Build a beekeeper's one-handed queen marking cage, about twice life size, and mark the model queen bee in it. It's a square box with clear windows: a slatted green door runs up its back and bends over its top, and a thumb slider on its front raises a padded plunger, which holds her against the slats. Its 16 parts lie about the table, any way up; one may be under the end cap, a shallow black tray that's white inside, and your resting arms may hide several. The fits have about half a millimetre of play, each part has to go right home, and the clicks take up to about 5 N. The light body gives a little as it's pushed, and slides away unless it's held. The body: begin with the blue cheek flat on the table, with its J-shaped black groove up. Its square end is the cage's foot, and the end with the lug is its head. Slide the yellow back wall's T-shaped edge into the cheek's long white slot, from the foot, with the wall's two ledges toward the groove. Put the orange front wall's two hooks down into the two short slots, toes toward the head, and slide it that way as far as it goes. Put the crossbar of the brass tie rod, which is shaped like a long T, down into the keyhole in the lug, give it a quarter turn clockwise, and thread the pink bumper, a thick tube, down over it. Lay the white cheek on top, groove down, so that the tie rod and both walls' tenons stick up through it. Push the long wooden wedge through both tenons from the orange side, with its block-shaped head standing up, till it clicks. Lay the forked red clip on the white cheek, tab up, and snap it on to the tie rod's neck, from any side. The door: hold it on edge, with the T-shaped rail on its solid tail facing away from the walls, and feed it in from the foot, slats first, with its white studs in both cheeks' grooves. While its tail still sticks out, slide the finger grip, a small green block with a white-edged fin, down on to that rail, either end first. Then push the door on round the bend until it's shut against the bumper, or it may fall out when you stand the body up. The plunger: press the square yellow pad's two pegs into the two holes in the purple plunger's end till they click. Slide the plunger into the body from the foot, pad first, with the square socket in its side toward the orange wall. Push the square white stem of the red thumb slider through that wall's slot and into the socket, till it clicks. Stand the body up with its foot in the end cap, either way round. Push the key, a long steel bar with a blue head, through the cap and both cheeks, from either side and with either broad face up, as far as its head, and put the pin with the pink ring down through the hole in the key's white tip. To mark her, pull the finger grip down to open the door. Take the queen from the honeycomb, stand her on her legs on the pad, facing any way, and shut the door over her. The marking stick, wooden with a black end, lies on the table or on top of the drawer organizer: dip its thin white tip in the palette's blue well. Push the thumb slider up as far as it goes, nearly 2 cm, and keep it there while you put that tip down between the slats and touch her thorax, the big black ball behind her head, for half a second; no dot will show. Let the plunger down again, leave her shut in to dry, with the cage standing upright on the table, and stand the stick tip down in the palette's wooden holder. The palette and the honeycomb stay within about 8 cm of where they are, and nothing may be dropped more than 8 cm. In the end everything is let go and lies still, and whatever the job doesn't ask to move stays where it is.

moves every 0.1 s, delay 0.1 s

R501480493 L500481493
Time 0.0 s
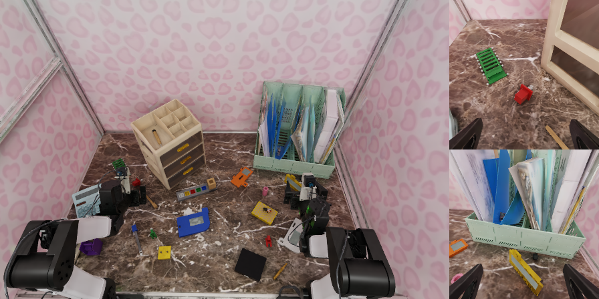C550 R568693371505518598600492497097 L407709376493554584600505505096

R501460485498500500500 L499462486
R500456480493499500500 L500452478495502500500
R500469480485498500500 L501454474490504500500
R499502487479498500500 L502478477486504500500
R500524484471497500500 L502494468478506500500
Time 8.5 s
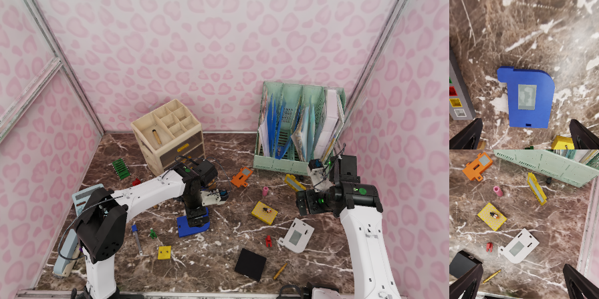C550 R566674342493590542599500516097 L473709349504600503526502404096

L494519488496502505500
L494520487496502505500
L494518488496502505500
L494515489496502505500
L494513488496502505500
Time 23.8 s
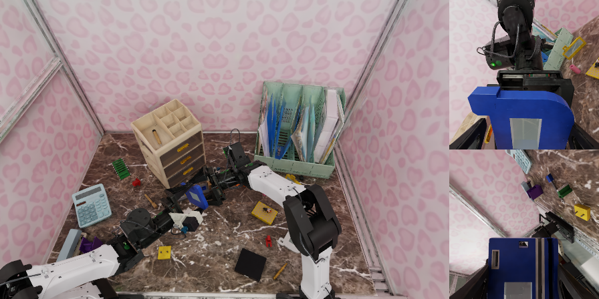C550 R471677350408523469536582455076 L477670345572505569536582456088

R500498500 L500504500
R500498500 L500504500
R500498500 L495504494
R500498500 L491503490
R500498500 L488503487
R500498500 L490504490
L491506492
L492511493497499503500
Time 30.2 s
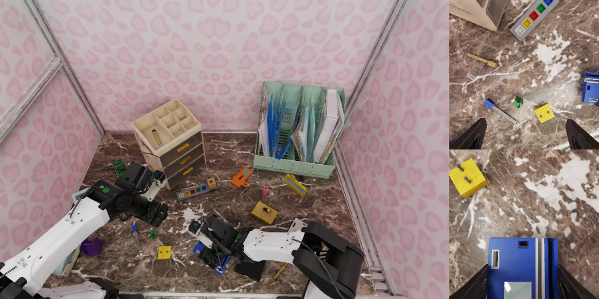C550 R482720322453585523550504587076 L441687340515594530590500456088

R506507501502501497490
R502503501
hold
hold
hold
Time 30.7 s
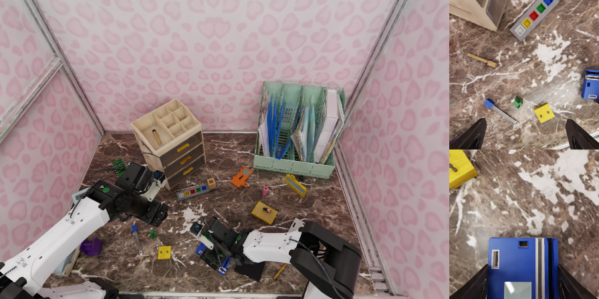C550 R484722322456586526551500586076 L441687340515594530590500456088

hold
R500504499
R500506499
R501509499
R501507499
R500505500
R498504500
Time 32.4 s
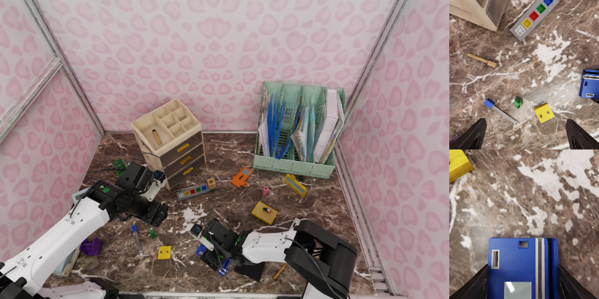C550 R484725322456586526551500586077 L441687340515594530590500456088

R501503500499500499510
R503501499
R504501498
R504501498
R504501498
R504501498
R504501498
R504501498
R503501498
R503501499
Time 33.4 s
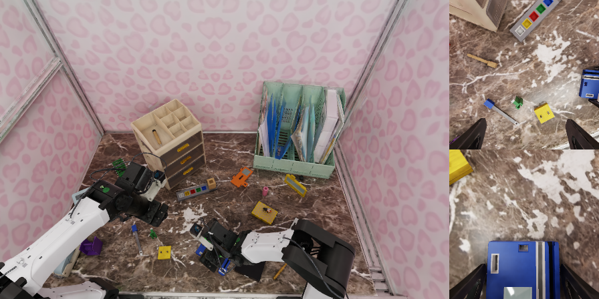C550 R483725322456586526551500586088 L441687340515594530590500456088

R502500499
R502500499
hold
hold
hold
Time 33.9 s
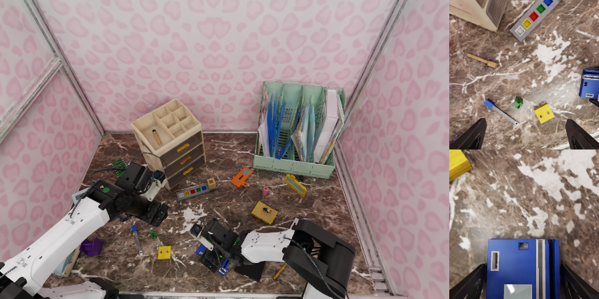C550 R484725322457587525551500586088 L441687340515594530590500456088

hold
R507487497 L506503497503505502460
R514474494 L513506494506509504460
R516468493501501501500 L516509492508511505460
R520472505501502502500 L514511490509512506460
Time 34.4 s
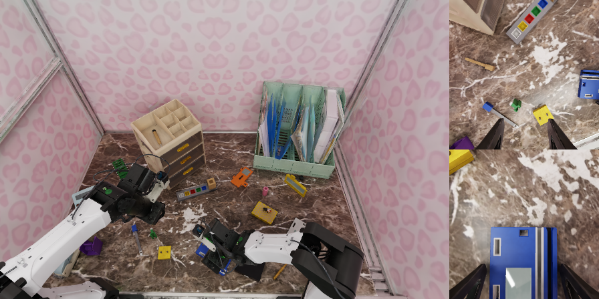C550 R487722320459588524551500586088 L444687340516594532587502451044

R528485514500503500500 L511509493510511507462
R536494522499504498500 L511508494511511507482
R524497514 L507505497508508505500
R520493514500500501500 L506506497508508505500
R522492517500499502500 L508506497509508506500
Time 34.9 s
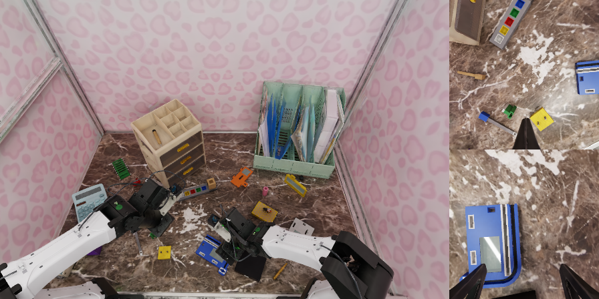C550 R500717325464590525556500583088 L450691336515591538579512439000

R528491523500501502500 L510509493510510507500
R520492519 L507507495508508505500
R519493516501498502500 L506506497509508505500
R521492519501498502500 L508505497510509505500
R527490525501500502500 L511507494511511506500
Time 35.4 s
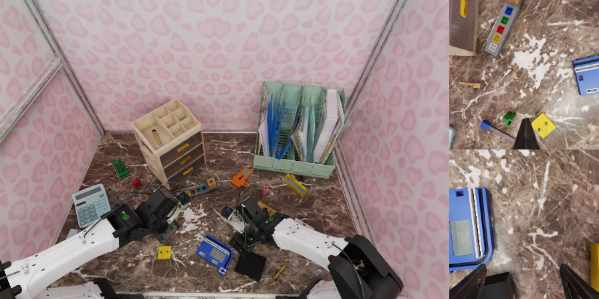C550 R512716331467592523560501580088 L454694334515589544570522432000

R518488522502499502500 L508505496509508505500
R516485523503498503460 L507505497509508505500
R518484526504498503460 L508505497510508505500
R525485531503500502460 L511509494511510507500
R517488525503499502478 L507507496509508506500
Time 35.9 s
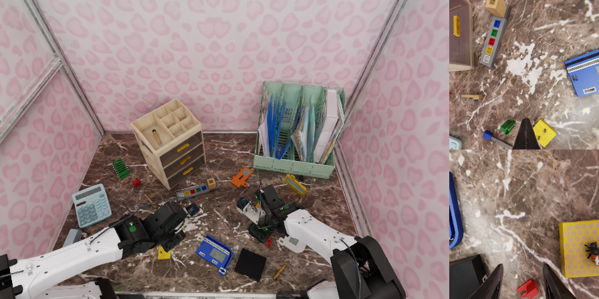C550 R526715337471593522564502577044 L460696331517585550559532426000

R517490525503498502488 L507507498509508506500
R521492525502499501500 L508508498509508506500
R528491530502500501500 L510512495510510507500
R519490527503499501500 L507510496508508506500
R519491526503498501500 L507509497508508506500
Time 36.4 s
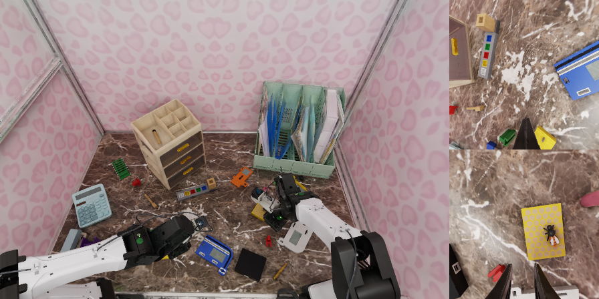C550 R538713345474594521568502574028 L465699328519581555546542422000

R522491526502499501500 L509508498509508506500
R529491530501500500500 L511510495510510507500
R522492526 L507509496508508506500
R521493525502499500500 L507508497509508506500
R524493525502500500500 L509508497510508506500
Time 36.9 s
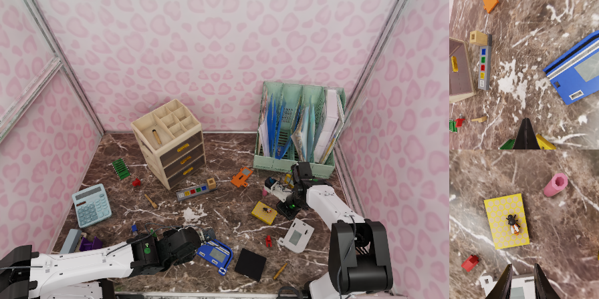C550 R550711353477595520570502572028 L469702325522577560534551421000

R532493530502501500500 L511511494511510507500
R525493526 L507509496509508506500
R524494526502500500500 L507507498509508505500
R525494526502500500500 L509506498510508505500
R532493531501501499500 L512509495510510506500
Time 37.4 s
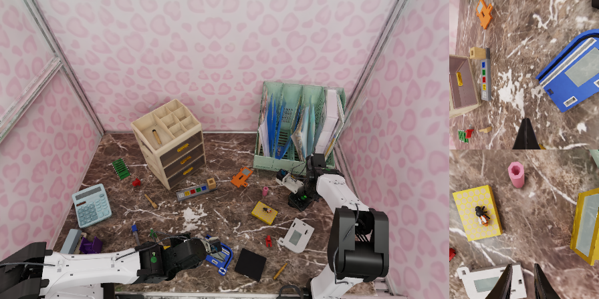C550 R561709360480596519572502569028 L474704323525573564521560423000

R526495525 L507509496508508506500
R526495524501501499500 L507508497509508505500
R528496523501501499500 L509507496510509505500
R536495529500503498500 L512509494511511507500
R530497524501502498500 L508507496509508505500
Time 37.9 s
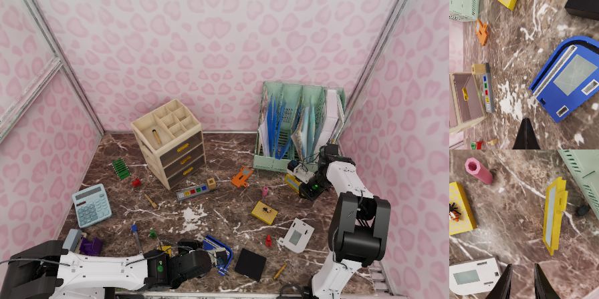C550 R573707368481597518575502567028 L479708320529569567507568427000

R515510519 L511508495511510506500
R502522513 L513509494512512507500
R500523513 L511509494511510506500
R500517512 L511508495511511506500
R500509511503499499500 L512506496511511505500
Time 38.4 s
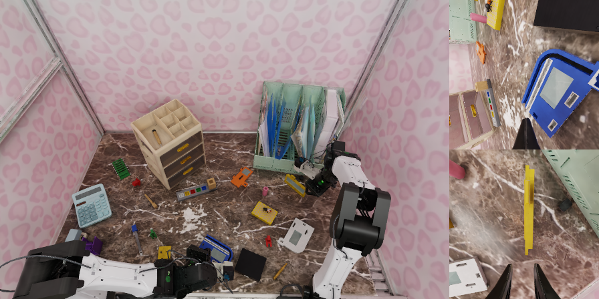C550 R579710372483597516576503565028 L485712317534564569491575435000

R499505510503499499500 L513507495511511505500
R499505509503499499500 L508505496509508504500
R499505508503499499500 L506503497508506503500
R499505508503499500500 L504502497507505503500
R499505507 L504504497507505503500
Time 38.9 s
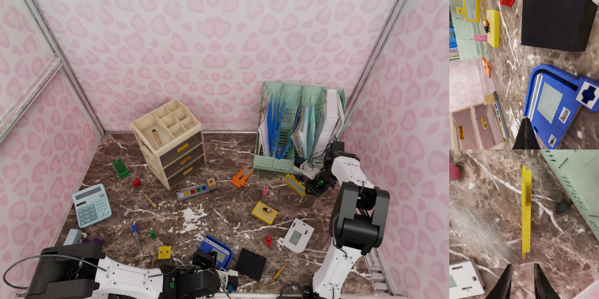C550 R579711373483597518576501565028 L490713315540559570480580444000

R499504504 L503506497506505504500
R498503502 L503506497506505504500
L503506496506506504500
L501504497505505503500
L499503498504503502500
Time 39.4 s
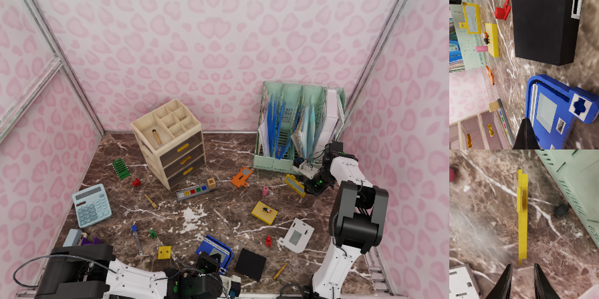C550 R579712374484597519576500566028 L493715314543557570473582450000

L497502499503501501500
L496503499
L495503499
L494504500
L495504500
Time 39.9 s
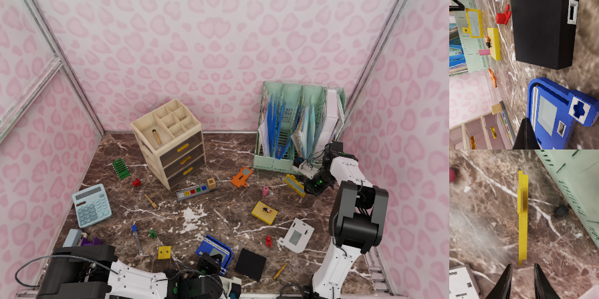C550 R579712374483597519575500566028 L494715313545555570472583452000

L497502500
hold
hold
hold
hold
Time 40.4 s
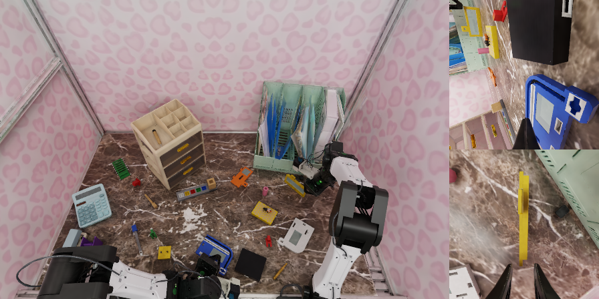C550 R579712374483597519575500566028 L493716313544555571471584453000

R499507502
R498513504
R497517505
R496517506
R497512506
R498509506
R499508506
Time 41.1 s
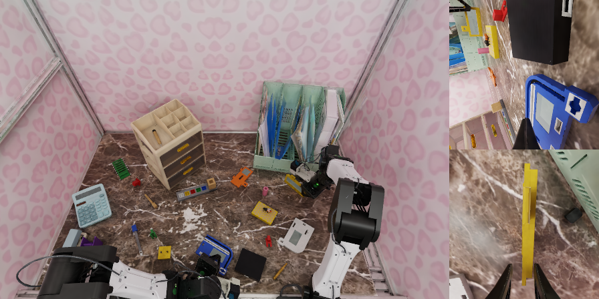C550 R577718374482597518575501567028 L493716313544555571471584453000

R499509506
R499510505
R499509505
R500506504
R500503503
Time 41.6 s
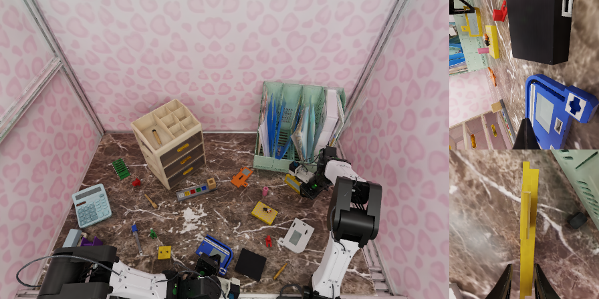C550 R577721376483597518574501567028 L493716313544555571471584453000

R500502503
R500501502
R500501502
hold
hold
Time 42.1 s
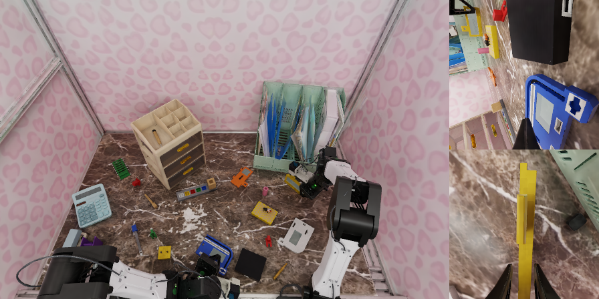C550 R577721376483597519575500567028 L493716313544555571471584453000

hold
R501501500500501499472
R501500500500501499472
R501500500500500499491
R501500500500500499492
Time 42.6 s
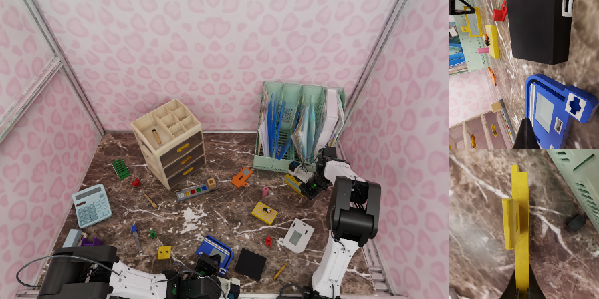C550 R576722376483597519575500566009 L493716313544555571471584453000

R501500500500500499492
R501500500500500499492
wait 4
R501481499
R501461499
R488457495501499499492
R474456491502498500492
R463461487503497501492
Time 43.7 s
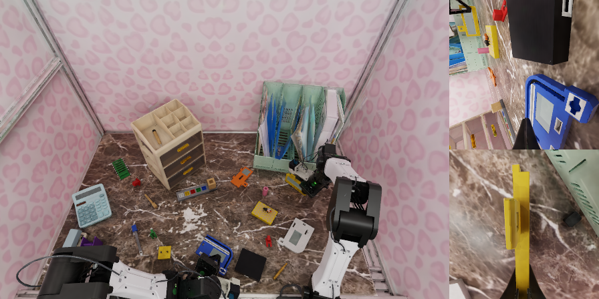C550 R575717376485597517575500566009 L493716313544555571471584453000

R459470483502497502492
R461478480501498502492
R462479481501499502492
R474481488
R473479490502500502492
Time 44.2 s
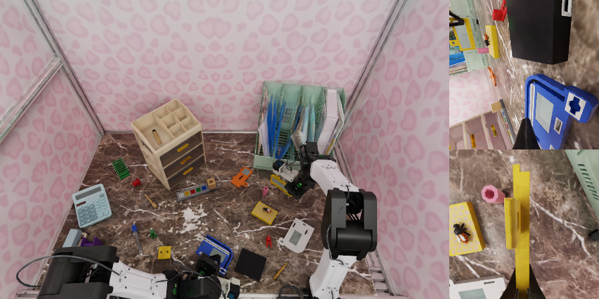C550 R559710369484597516570500571009 L493716313544555571471583453000

R471479489502500502492
R464478485502499502492
R471480487502499502492
R473480487502500502492
R472480487502500502492
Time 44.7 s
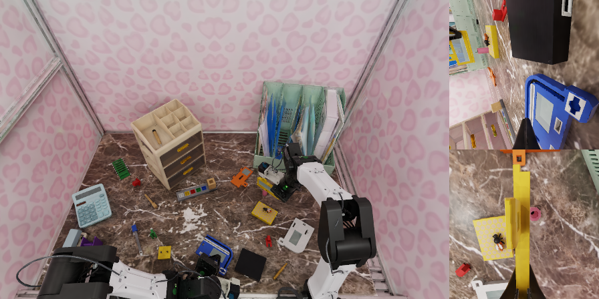C550 R546706365483597516567500574009 L493716313544555571471583453000

R465479484502499502492
R472481488502499502492
R472482488502500502492
R471483487502500502492
R466482485502500502492
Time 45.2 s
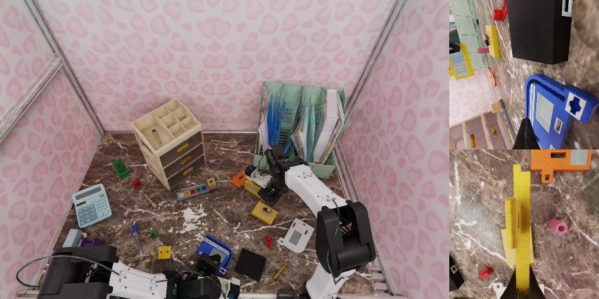C550 R534703360483597515565500576009 L493716313544555571471584453000

R459485483502499503492
R460489484502499503492
R462492485503500503492
R462497487503500503492
R462502488503500503492
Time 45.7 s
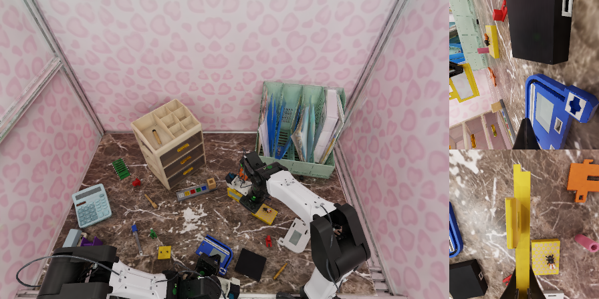C550 R517702352483598513560500580009 L493716313544555571471584453000

R461505490503500504492
R473504495502502503492
R472507495501502503492
R469508494501501503492
R461510491502499503492
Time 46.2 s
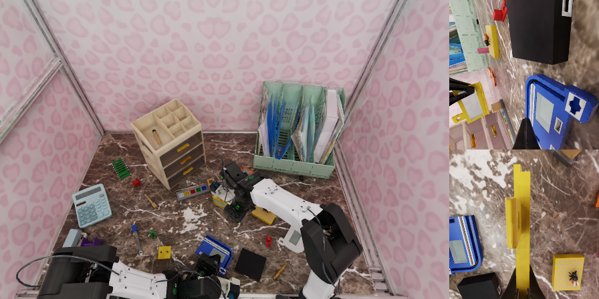C550 R505705347482597514558500581009 L493716313544555571471584453000

R469506494502499503492
R469505496502500503492
R466505496502501504492
R459507495502500504492
R464501497502499505492
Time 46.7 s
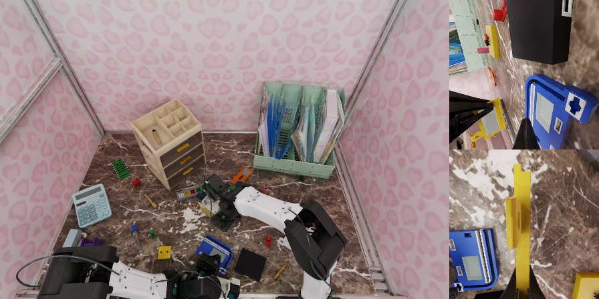C550 R494712340483598512555499583009 L493716313544555571471583453000

R463498500503500506492
R464496501503500506492
R463498500503500506492
R465499498503499505492
R472497500502500505492
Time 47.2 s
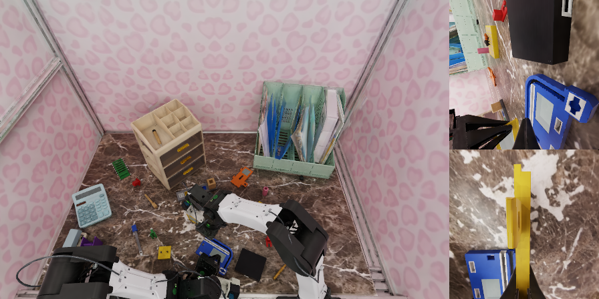C550 R482717336482598511553500585009 L493716313544555571471583453000

R478497503502501505492
R482498505502501505492
R485499504502501505492
R486500503502500504492
R487500502502500504492
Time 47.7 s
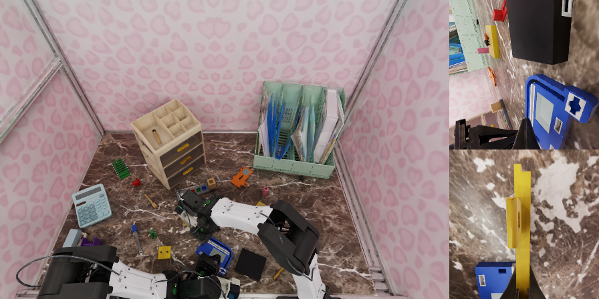C550 R477719334481598511552500585009 L493716313544555571471583453000

R488502501502500503492
R490503501502500503492
R492503501501500503492
R494501502
R495499503
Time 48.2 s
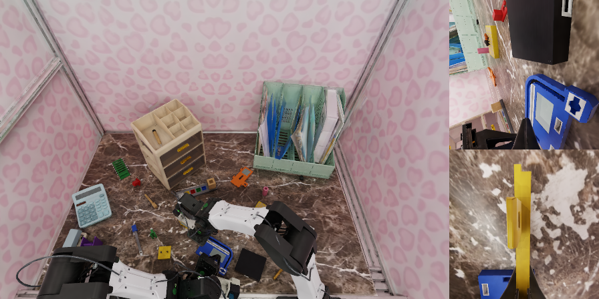C550 R475721334480597513552500585009 L493716313544555571471583453000

R495499503
R495499502
R496499502
R496499502
R497498502
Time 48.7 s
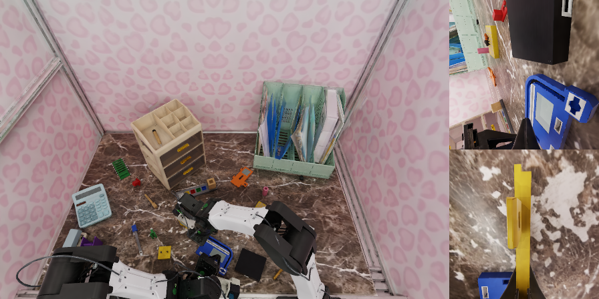C550 R475721334479597513552500585009 L493716313544555571471583453000

R498499501
R499498501
R499498501
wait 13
R502500498500499500492 L499505501
R505502496500498499492 L499510501
R505502496 L499514501501499500500
R505502496 L500518501
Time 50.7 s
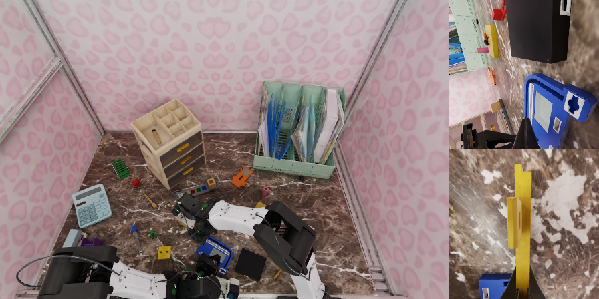C550 R474721334478597513552500585009 L492716313544555571471584453000

R506502496 L500519502
R506502496 L499517503
R506502496 L497517500500499502500
R504500497 L493518497498500505500
R504500497 L494514498499500504500
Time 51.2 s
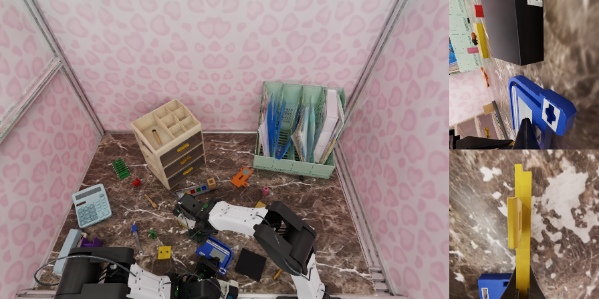C550 R474721334478597513552500586009 L491723313543556571469583453000

R504500498 L491517497498501506500
R503500498 L488521496497502508500
R502500499 L486524495496502510500
L486523495496502510500
L484525494496502512500
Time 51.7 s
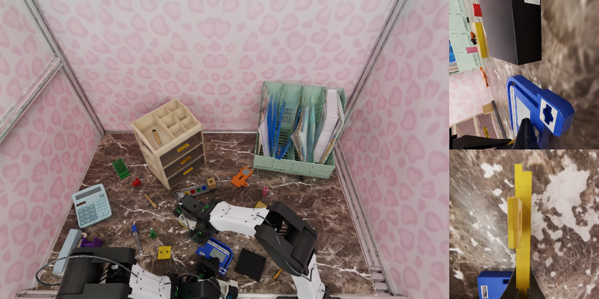C550 R475721333478597513551500586009 L491723313543556571470583453000

L482528494496503513500
L481530493495503514500
L479533492494503515500
L477535491494504517500
L477535492494504516500
L478534491494504516500
L478534491494504516500
L478534491494504516500
L478534492494504516500
L478534491494503516500
L478534491494504517500
L478534491494504517500
L478534491494504517500
R500500500 L478534491494504517500
R501500499 L478534492494503517500
R501500498 L478534492494504517500
R502501498 L478534492494504517500
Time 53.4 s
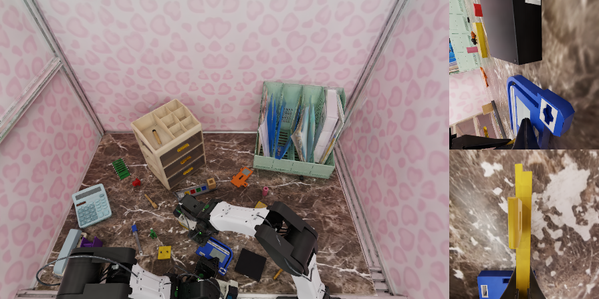C550 R475721333479597513551500586009 L491723313543556571471583453000

R505501498 L478534491494504517500
R507501498 L478534491494504517500
R507501498 L478534491494504517500
R505501499 L478534491494504517500
R504501499 L478534491494504517500
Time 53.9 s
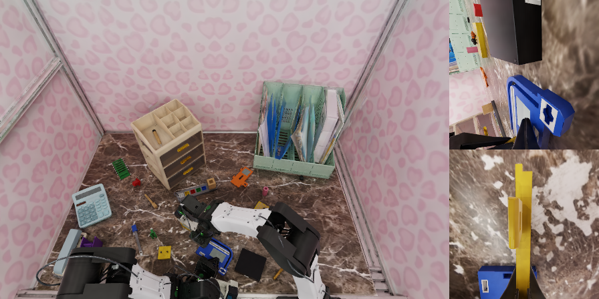C550 R477721332479597513551500586009 L491723313543556571471583453000

R505501498 L478534491494504517500
R505501498 L478534492494503517500
R504501499 L478534492494503517500
R503501499 L478534492494504517500
R503501499 L478534492494504517500
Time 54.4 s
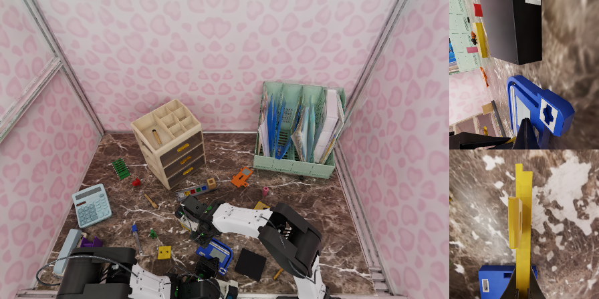C550 R477721332478597513551500586009 L491723313543556571471583453000

R503502499 L478534491494504517500
R503502499 L478534491494504516500
R502502499 L478534491494504517500
R501502499 L478534491494504517500
L478534491494504517500
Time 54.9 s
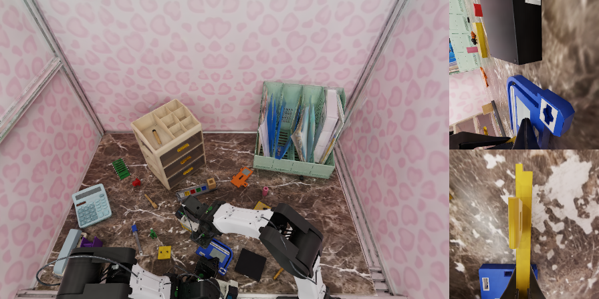C550 R477721332478597513550500586009 L491723313543556571471583453000

L478534491494504517500
L478534492494503517500
L478534492494503517500
L478534492494504517500
L478534492494504517500
L478534491494504517500
L478534491494504517500
L478534491494504517500
L478534491494504517500
L478534491494504517500
L478534491494504517500
L478534492494503517500
L478534492494503517500
L478534492494504517500
L478534492494504517500
R504499501500501501492 L478534491494504517500
R507497502501502501492 L478534491494504517500
R514497497 L478534491494504517500
R522498493 L478534491494504517500
R528498489 L478534491494504517500
R531499486 L477534492494503517500
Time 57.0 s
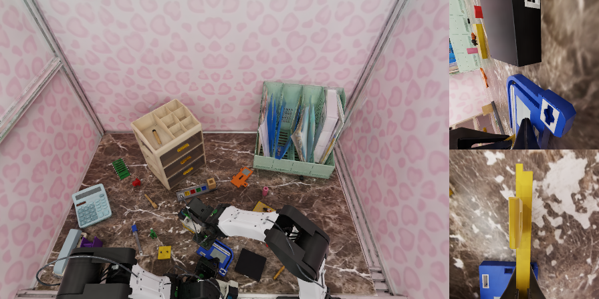C550 R480721331474595515551500586009 L492723313544556570471583453000

R532499483497500497492 L475534493495502517500
R533500480497500497492 L474535495495502518500
R532500478496499497492 L473534496496501518500
R532500477496498497492 L471534497496501519500
R532500475495498496492 L470534497496501519500
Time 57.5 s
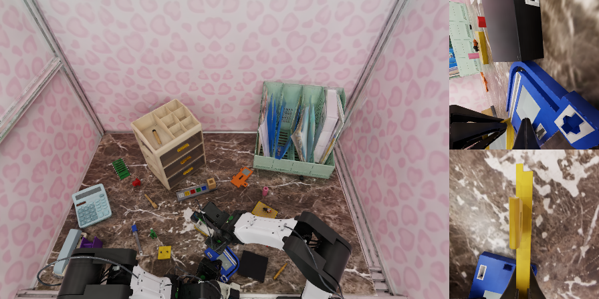C550 R490720329474595520554497584009 L494723311547556568471583452000

R532501474494497495492 L468534498496501520500
R527500477494497495492 L467534498497500520500
R523503477493496493492 L466535499497500521500
R521505477492496492492 L465535499497500521500
R521506476491495491492 L465535499497500521500
